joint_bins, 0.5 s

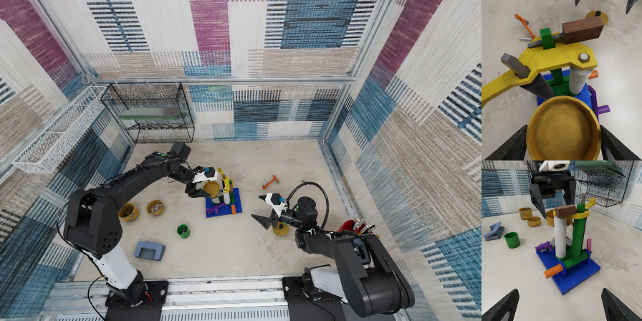R joints 7 78 10 54 -56 -11, 256 -129 128, 42 89 -14, 90 -43 -2, 81. L joints -20 105 84 -51 41 71, 340 63 140, -3 -69 -72, -99 10 -5, 70. Camera -45 -60 794, 62 -1 -78, -3 -100 -1

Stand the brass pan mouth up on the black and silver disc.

128 128 128 128 128 128 230 125 132 123 137 127 126 82
